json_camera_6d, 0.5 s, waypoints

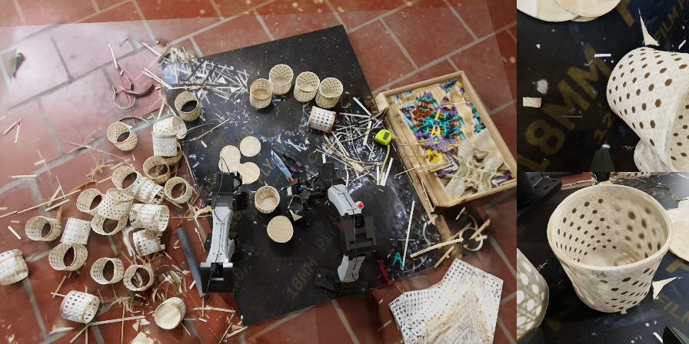R 122 105 1374, -87 23 43, -10 -95 29, 83. L -56 118 1342, 35 9 93, 93 -11 -34, 0. Camera 1423, 0 -26 -96
{"right": {"position": [0.122, 0.105, 1.374], "rotation": [-0.473, -0.208, -0.856, -0.104, -0.952, 0.288], "gripper": 0.083}, "left": {"position": [-0.056, 0.118, 1.342], "rotation": [-0.072, -0.990, 0.124, 0.935, -0.111, -0.338], "gripper": 0.000}}

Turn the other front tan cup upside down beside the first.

{"right": {"position": [0.121, 0.105, 1.374], "rotation": [-0.474, -0.210, -0.855, -0.104, -0.951, 0.292], "gripper": 0.082}, "left": {"position": [-0.053, 0.117, 1.341], "rotation": [-0.069, -0.990, 0.126, 0.926, -0.111, -0.362], "gripper": 0.000}}
